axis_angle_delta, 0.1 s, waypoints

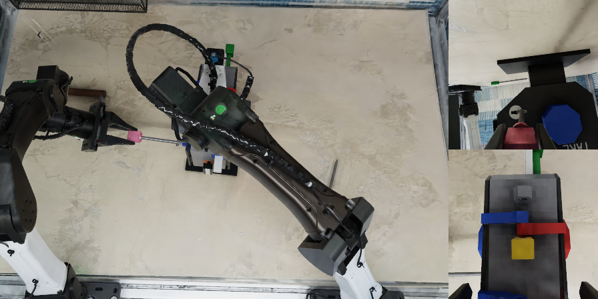R 351 14 238, 50 -4 -86, -8 -100 1, 93. L 342 199 106, -2 -83 -56, 99 -10 12, 24. Camera 33 -11 1002, 30 0 -95, 3 -100 1

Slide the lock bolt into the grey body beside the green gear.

right position: 0.0 0.0 0.0; rotation: 0.37 0.86 -0.35 0.4; gripper: 9.4
left position: -1.4 -1.1 -0.2; rotation: -0.45 0.88 0.13 6.4; gripper: 0.0
